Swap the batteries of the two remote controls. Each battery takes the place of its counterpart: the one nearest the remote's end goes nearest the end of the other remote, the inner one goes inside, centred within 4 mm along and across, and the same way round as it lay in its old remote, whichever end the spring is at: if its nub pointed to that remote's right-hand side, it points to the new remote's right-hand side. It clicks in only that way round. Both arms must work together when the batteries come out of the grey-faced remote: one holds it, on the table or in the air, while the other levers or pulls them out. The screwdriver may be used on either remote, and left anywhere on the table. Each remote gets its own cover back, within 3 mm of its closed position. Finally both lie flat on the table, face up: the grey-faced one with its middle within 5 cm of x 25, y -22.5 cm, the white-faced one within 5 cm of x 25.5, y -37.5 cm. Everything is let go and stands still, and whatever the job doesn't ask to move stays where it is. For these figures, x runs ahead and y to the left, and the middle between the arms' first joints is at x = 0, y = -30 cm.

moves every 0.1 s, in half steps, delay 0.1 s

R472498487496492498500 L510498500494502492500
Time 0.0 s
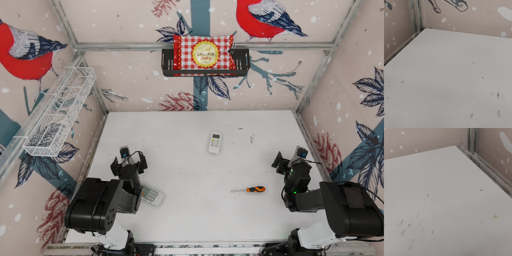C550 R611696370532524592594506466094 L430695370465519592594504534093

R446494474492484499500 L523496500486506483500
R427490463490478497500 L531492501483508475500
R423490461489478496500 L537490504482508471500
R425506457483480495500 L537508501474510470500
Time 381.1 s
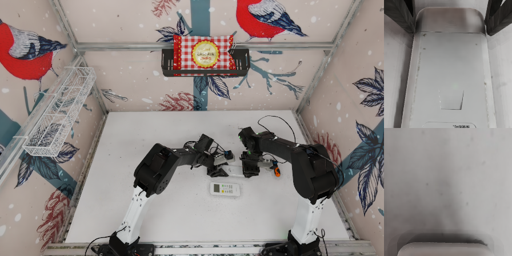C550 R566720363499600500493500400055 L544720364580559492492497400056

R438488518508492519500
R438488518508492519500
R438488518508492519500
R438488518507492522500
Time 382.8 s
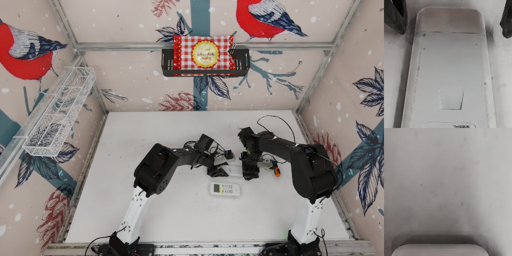C550 R566720362500600499492499400075 L544720364580559492493496400056

R502466506508486507505
R508444507510476510505
R511430507513470513500
R509420508518468514500
R507426509518470514500
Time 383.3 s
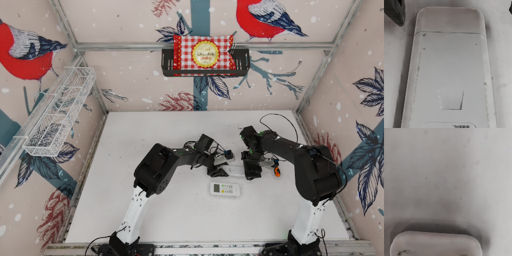C550 R567715362496600501503501400079 L544720364580559492493496400056

R505438506517472512500
R502450506515476509500
R502456506513480507500
R502460509513484507500
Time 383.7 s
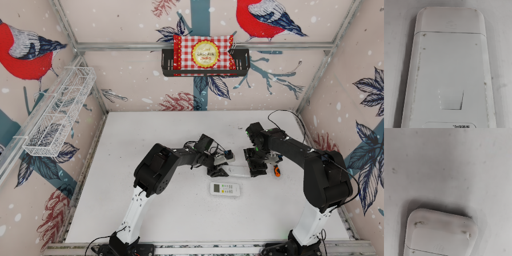C550 R568709361493600505513505401079 L544720364580559492493496400056

R500460510516482508500
R499458508521478507500
R497456510525474506500
R494454515528474506500
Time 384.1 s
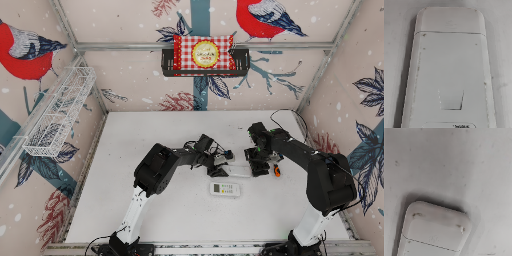C550 R568707360492599506522508403079 L544720364580559492493497400056

R493460521525482506500
R493468523519488505500
R493472523517492505500
R495474522514494504500
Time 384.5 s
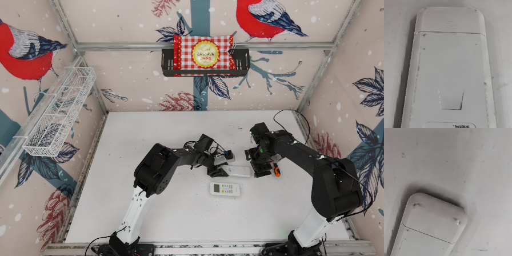C550 R569705359491599509527511404079 L544720364580559492493497400056

R493474521514496504500
R492474522514496504500
R493474523515496506500
R495474522515496506500
R495474522515496506500
R493474521514496504500
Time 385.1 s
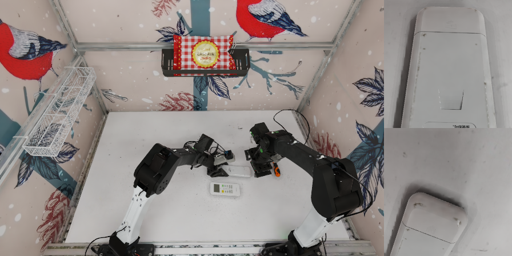C550 R569705359491599509528512405079 L544720364580559492493497400056

R493474521514496504500
R493474521514496504500
R493474521514498504500
R493474521514498504500
R493474521514498504500
R495474522514498504500
R495474522515498506500
R493474521512498506500
R494476518512498506500
R494476518511496504500
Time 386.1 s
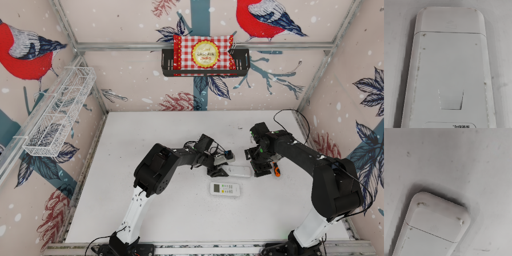C550 R568705360490599510528512405079 L544720365580559493493497400056

R494476518511496504500
R494476518511498504500
R494476518511498504500
R494476518511498504500
R494476518511498504500
R492470516521486504500 L500470500
R490462516529474505500 L501440502
R490466513528474503500 L500432500
R490468510531468501500 L497406500490496500490
R487474510533462500500 L497382500482492494490
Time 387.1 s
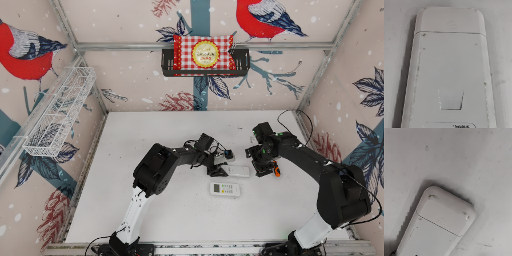C550 R568701360488597519537523410079 L543719364577563492495494400056

R485470507537456499500 L496382498471488490490
R482464512541452501500 L493390498463484486490
R480460516544450501500 L489406496458482485490
R478462517544450501500 L488418494452482484490
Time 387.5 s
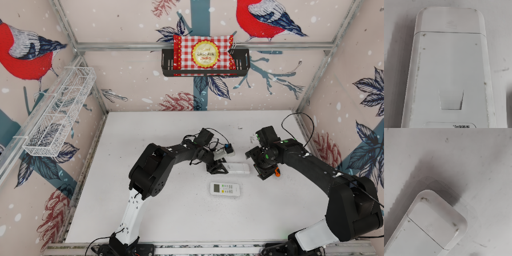C550 R568699358485595528552532421079 L541712364577564490503481402056

R476462519544448501500 L491416492449482481490
R475460520544448501500 L494410489451482480490
R475458520544448501500 L495406491451482477490
R476456519545450502500 L495404491453482476490
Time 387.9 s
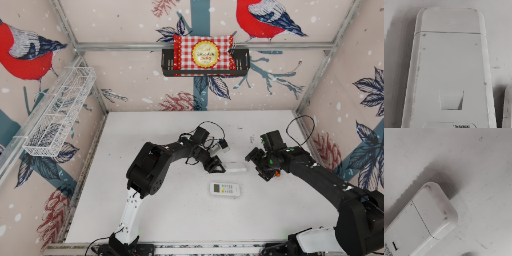C550 R566696357477590538568543441079 L537711363577562486517458411056

R475454517547448501500 L494406489453482476490
R475454517547448501500 L490412485451482477490
R478452520548450503500 L488418482448482480490
R479452519548450503500 L488420482448482480490
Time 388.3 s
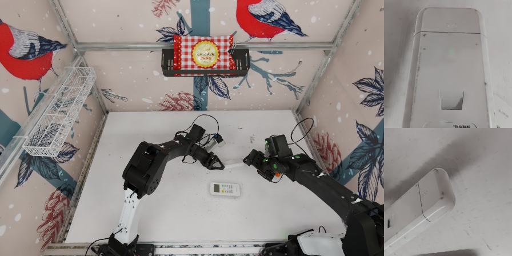C550 R564693356468583545580550466079 L535707363581556484528439426056

R478450517548448503500 L488420484448484480490
R475448517551448503500 L486420483450484479490
R474446515551448503500 L486418483450484479490
R474446513551448503500 L486420483450482479490
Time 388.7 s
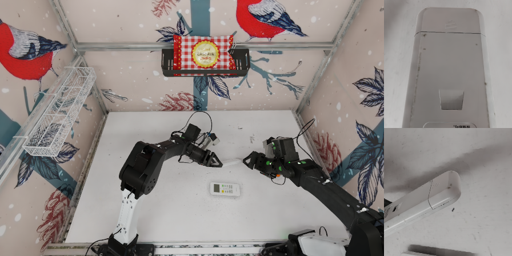C550 R563690355457576549584553492079 L531705362584552482536423448056

R474444513551446503500 L487416487451482477490
R474444513551446503500 L488416489454482478490
R473446511551446503500 L488416492454484478490
R472450507552448502500 L488416492456484476490
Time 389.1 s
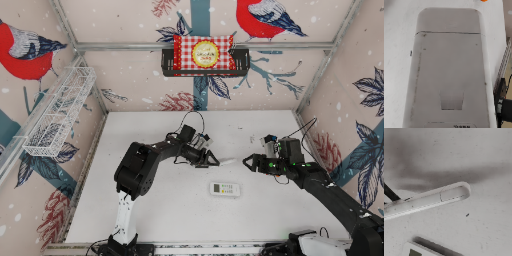C550 R561686355446568550583552520079 L528702361586547481542413475056

R472454507557450501500 L487418490454484478490
R472456507558452500500 L486420488454484478490
R472460510562454497500 L487418490454484478490
R472462510564458497500 L487418490456484476490
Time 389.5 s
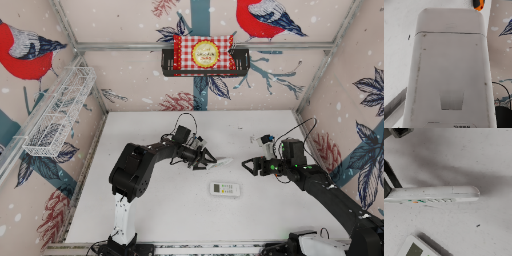C550 R558684354435559548576544549079 L524699360590541483542409506056

R473466511566462496500 L487418490456484476490
R472468512567466495500 L485420491457484478490
R471466515572466494500 L485420491457484478490
R470466516572468494500 L484420492457484478490
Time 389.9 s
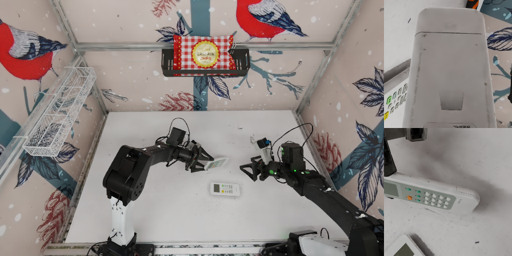C550 R556686354431552550569530565079 L522697360592536487538413531056

R470466516573468496500 L483422491455486479490
R466466515572468494500 L484424492457486481490
R467468513572468494500 L484424490458486479490
R466470512572468494500 L483426488457486481490
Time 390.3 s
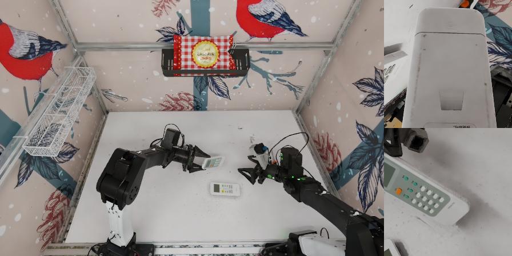C550 R553687354426542553560506580079 L518693359595531493529424559056

R467470510572468494500 L490432490472494481490
R466470509572468494500 L495436494486500483490
R468466508573468493500 L499444493498506484490
R469466506573468493500 L500450487503508485490
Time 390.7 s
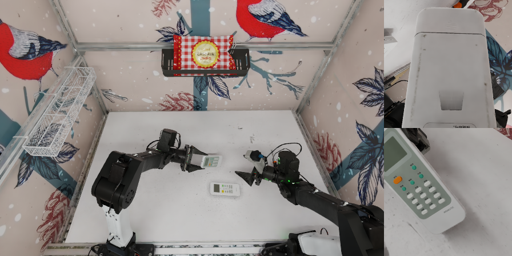C550 R550689355421533552549482585079 L517691360596529496523433571056

R470468504573468493500 L500450487506510485490
R468470502572468494500 L500450487506510485490
R473468498556474497500 L501450489509510485490
R475466497556476497500 L501448489509510485490
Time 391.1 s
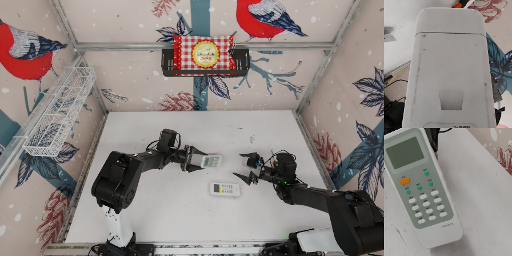C550 R548690356417526549538462584079 L517691360596528496522434572056

R475468497556476497500 L500450487509510485490
R479478496549478497500 L500450487509512485490
R478482495549476497500 L500450487509512485490
R477480493553476496500 L500450487509512485490
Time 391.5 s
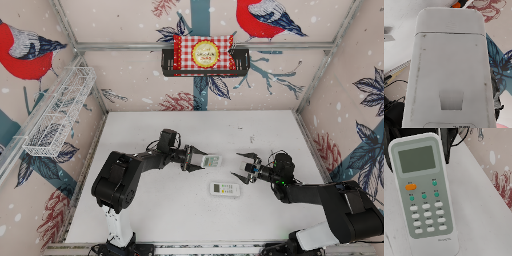C550 R545690356413519546528444578079 L517691360596528496522434572056

R479480493549478497500 L498452488509510485490
R483476495537484499500 L498452488507510487490
R488472494527488502500 L498452488507510487490
R489474496520490502500 L498452488507510487490
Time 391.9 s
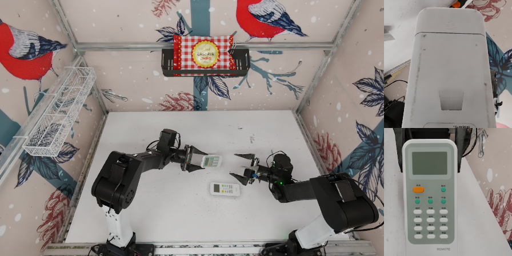C550 R544691356411516543522434571079 L517691360596528496522434572056

R492476496515492503500 L498452488507510487490
R492478496514492504500 L500452487507510487490
R492478499514494504500 L498452488507510487490
R492480499512494503500 L498452488507510487490
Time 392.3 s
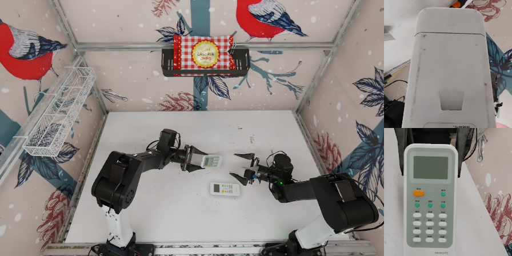C550 R543690356410515542521432570079 L517691360596528496522434572056

R493482498511494504500 L498452488507510487490
R493484498510494503500 L498452488509510485490
R493484498510494503500 L498452488507510487490
R494484499510496503500 L498456488508510488490
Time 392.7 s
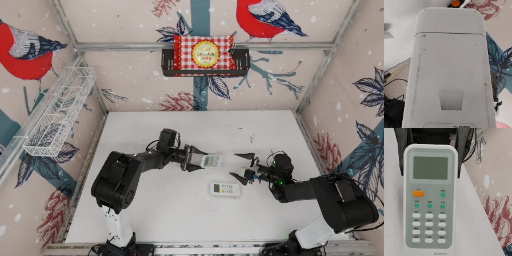C550 R543689356410514541521431569079 L517689360596527496521433571056

R494484499510496503500 L501464489507510489490
R494484499510496503500 L500468490505510491490
R494484499510496503500 L500468490505508491490
R494484499510496503500 L500468490505508491490
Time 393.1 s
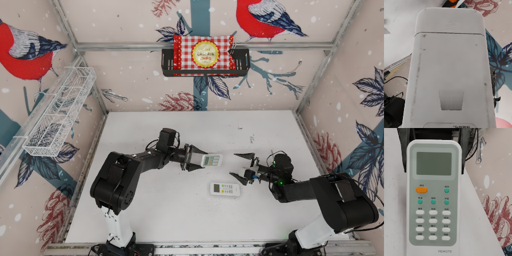C550 R543689356410514541521431569079 L517689359596526496521433571056

R494484499510496503500 L501468492505508491490
R494486499508496504500 L501468492505508491490
R494488499507496502500 L500468490505508491490
R496492501 L500468490505508491490
R497496500 L501468492505508491490
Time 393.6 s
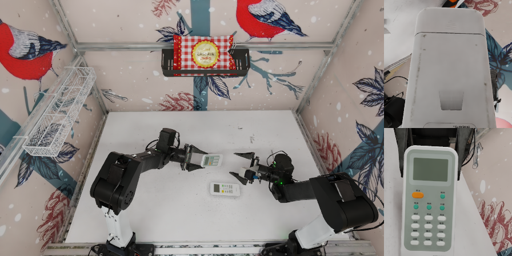C550 R543688356410512541521429567079 L517689359596526495522433571056

R497496500 L500468490505508491490
R498496501 L500468490505508491490
R498496501 L500468490505508491490
R498496501 L500468490505508491490
R498496501 L500468490505508491490
R498496501 L499472493507508492490
R498496501 L502482496505506493490
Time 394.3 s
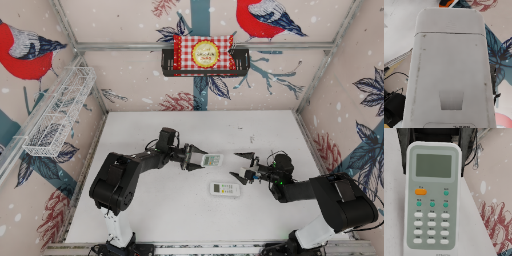C550 R543688355409512540520429567079 L517686359597524494521432570056

R498496501 L502490499
R498496501 L501494502
L501496502
L501496504
